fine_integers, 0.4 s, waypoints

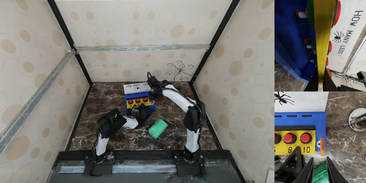R 389 -86 180, 34 5 -94, 15 -99 0, 31. L 376 0 106, 96 -2 -28, 28 6 96, 8. Camera -135 40 883, 65 1 -76, 0 -100 -1
38928,-8644,18040,-30580,-2256,-5486,3099,37643,19,10601,13735,14323,10099,783

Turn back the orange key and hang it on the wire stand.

38928,-8668,18065,-30564,-2270,-5504,3066,38397,432,9235,13223,13404,10974,0
